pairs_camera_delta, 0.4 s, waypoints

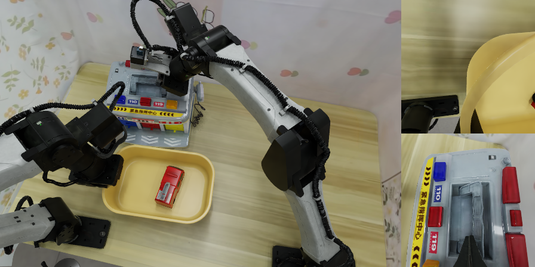R -106 -130 698, -61 19 77, 9 -95 30, 0. L -208 110 638, 13 45 89, 98 7 -18, 2. Camera 741, 0 -43 -90

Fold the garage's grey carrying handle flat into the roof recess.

R: position x=+4 y=-3 z=+35 rotation rx=+2.2 ry=+1.0 rz=-0.2 | L: position x=+1 y=+0 z=+0 rotation rx=-0.1 ry=+0.2 rz=+0.1 grip=-2
